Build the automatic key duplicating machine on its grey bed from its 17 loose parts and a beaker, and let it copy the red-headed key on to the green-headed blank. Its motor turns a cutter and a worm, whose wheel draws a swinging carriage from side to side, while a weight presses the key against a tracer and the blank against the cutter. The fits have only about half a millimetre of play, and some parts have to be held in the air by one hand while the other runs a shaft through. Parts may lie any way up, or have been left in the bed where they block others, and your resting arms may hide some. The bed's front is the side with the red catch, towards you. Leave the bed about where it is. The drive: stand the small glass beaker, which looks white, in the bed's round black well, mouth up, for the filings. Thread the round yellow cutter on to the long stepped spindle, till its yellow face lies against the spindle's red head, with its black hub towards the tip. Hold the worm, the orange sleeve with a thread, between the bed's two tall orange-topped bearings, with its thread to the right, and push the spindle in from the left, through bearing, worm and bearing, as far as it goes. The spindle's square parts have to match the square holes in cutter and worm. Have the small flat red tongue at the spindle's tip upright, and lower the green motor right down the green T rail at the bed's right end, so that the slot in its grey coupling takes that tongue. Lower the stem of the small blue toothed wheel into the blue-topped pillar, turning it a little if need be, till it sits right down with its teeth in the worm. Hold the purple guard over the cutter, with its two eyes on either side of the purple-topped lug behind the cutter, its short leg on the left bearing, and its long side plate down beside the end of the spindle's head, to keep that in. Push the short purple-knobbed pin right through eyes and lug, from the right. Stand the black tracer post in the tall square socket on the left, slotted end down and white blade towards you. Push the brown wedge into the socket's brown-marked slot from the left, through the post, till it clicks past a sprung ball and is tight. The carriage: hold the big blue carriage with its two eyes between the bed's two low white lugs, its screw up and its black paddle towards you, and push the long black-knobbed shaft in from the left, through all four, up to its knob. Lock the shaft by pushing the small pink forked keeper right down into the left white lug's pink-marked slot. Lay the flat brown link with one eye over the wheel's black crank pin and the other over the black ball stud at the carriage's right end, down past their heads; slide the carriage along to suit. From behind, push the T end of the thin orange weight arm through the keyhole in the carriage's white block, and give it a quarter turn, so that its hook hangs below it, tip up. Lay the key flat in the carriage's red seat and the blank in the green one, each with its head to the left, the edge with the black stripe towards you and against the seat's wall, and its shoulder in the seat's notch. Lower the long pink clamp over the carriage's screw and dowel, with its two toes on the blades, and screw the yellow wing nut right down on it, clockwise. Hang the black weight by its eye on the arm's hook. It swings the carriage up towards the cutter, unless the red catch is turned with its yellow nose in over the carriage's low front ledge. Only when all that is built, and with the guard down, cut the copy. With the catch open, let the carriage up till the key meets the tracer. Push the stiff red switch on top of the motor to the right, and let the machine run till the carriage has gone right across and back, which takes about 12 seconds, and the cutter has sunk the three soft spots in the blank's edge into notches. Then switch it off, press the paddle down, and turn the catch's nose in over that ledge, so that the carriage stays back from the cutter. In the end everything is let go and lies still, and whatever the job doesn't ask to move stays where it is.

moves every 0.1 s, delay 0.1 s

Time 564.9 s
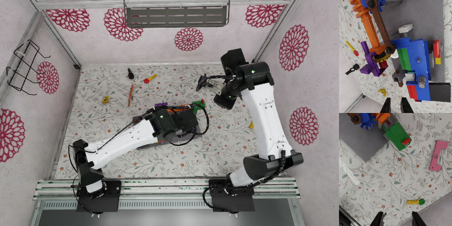C564 R550653337493597525551482584028 L492672322489586550496549413013

R513486499505520518500 L497499537497477484500
R512489499505520518500 L494502538497476484506
R512489501506520519500 L493504539497476484500
R510491503507520519500 L491506540497476484506
R509491505507520519500 L490508540497476484500
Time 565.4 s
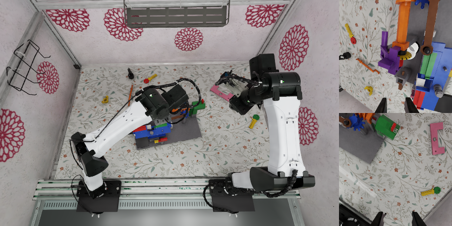C564 R561649330486594530575490565028 L487669335491589545530545416022

R507494508507520518500 L488510542497476484500
R507496511508520518500 L488511543498476483500
R504503512506520518500 L486513544499476483500
R503507513505519518500 L486514544500476483500
R499504517506513514500 L494511534501482487500
